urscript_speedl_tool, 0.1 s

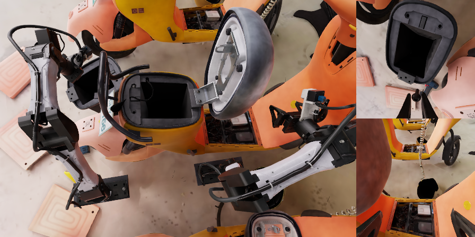R 408 584 205, -13 55 83, 99 3 14, 92. L -369 776 401, 3 96 28, 74 16 -65, 12. Camera 1321, 8 96 26, 100 -8 0

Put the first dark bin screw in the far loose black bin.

speedl(in_tool([0.000, 0.000, 0.000, 0.00, 0.00, 0.00]), a=5) # right
rq_move(0) # right
speedl(in_tool([-0.020, -0.089, 0.204, 0.12, 0.01, 0.33]), a=5) # left
rq_move(240) # left
